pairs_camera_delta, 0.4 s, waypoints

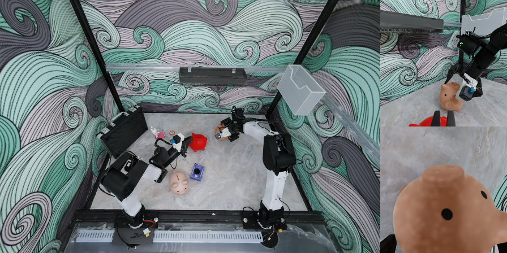R 235 28 1024, -22 15 96, -44 -90 4, 98. L 0 65 812, 70 -62 35, 70 54 -45, 5. Camera 868, 2 -66 -75

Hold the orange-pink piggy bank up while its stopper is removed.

R: position x=-1 y=+1 z=+2 rotation rx=-0.3 ry=+0.0 rz=+0.1 grip=+1 | L: position x=+0 y=+0 z=+0 rotation rx=+0.1 ry=-0.1 rz=+0.0 grip=-1
